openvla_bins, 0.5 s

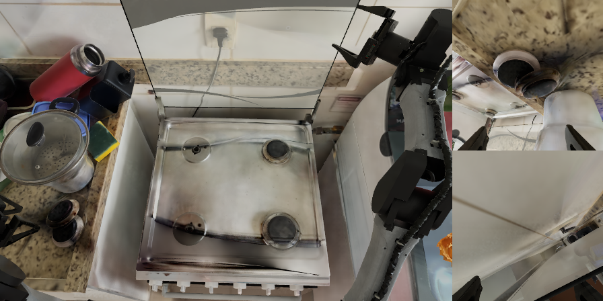R 280 -284 707, -74 -56 37, -33 79 52, 89. L -442 150 675, 37 24 90, -78 -45 44, 76. Camera 779, -1 -48 -88

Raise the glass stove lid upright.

127 134 125 127 125 125 242 126 126 150 120 130 101 207
